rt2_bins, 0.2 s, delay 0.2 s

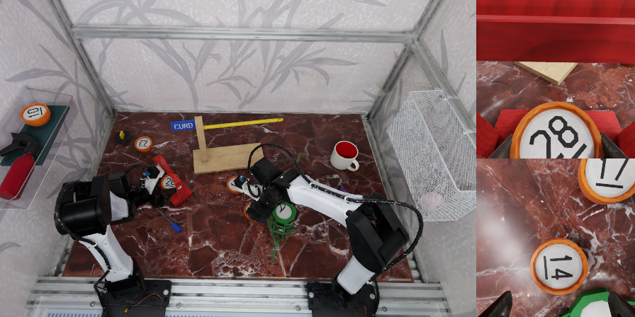R 258 -60 76, 16 26 -95, 86 -51 0, 87. L 357 259 45, 64 -69 -35, -73 -69 1, 68. Camera -146 6 945, 57 0 -82, 2 -100 1

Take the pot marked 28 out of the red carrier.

0 128 128 128 128 128 128 20 127 130 130 128 127 128 102
